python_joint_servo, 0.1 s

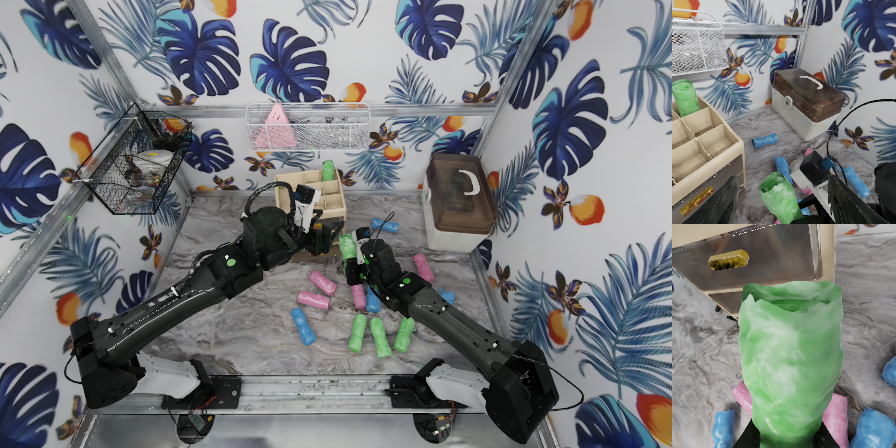R joints 35 68 48 -17 1 22, 301 -96 184, 65 46 -61, 34 -89 -31, 26. L joints -51 81 80 -12 -7 -11, 305 -42 375, 70 -68 -24, -66 -74 16, 67. Camera -116 -58 886, 62 0 -78, 0 -100 0
right.servo_j([0.616, 1.182, 0.836, -0.295, 0.009, 0.392])
right.gripper.move(0.026)
left.servo_j([-0.896, 1.409, 1.394, -0.208, -0.118, -0.199])
left.gripper.move(0.067)

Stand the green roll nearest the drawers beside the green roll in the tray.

right.servo_j([0.500, 1.151, 0.837, -0.068, -0.259, 0.164])
right.gripper.move(0.000)
left.servo_j([-0.895, 1.381, 1.367, -0.209, -0.122, -0.198])
left.gripper.move(0.068)
